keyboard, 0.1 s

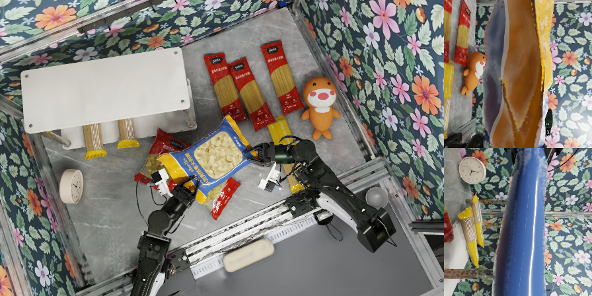R 67 1231 210, -100 -2 -4, 2 -100 -3, 20. L -76 1217 139, 59 7 80, 7 -100 4, 26. Camera 1524, 0 98 19, 100 0 0

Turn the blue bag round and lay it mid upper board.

R> x16 L> f1 x21
